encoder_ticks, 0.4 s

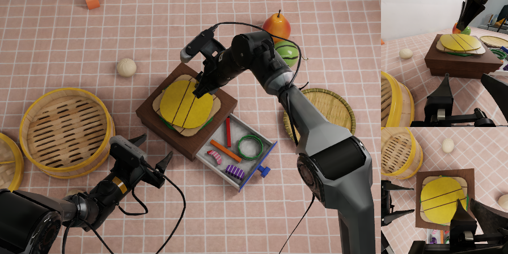R joints 24 128 -116 19 64 -29, 461 -30 120, 17 38 -91, 74 -65 -14, 24. L joints -26 106 -22 14 -58 -2, 326 90 63, 72 -57 -39, -62 -79 0, 72. Camera 16 7 941, 38 0 -93, -5 -100 -2
2320,3503,729,2262,2778,1715,24,1754,3255,1796,2206,1390,2021,72

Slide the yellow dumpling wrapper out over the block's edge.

2320,3503,729,2262,2778,1715,24,1749,3254,1789,2200,1383,2018,72
